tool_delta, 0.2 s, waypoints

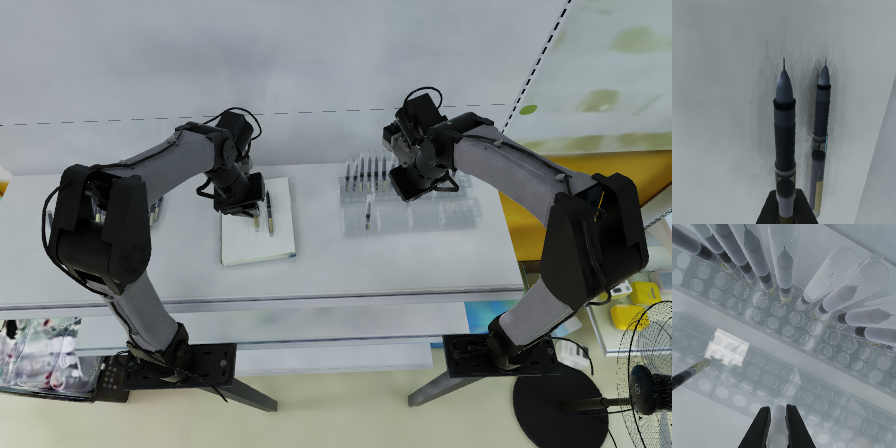R 131 718 453, -16 96 24, 87 2 49, 12. L -193 773 434, 19 98 0, 97 -19 14, 9. Camera 831, -2 89 46, 100 2 0

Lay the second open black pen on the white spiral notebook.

R494499507499498500488 L491500498499495500491
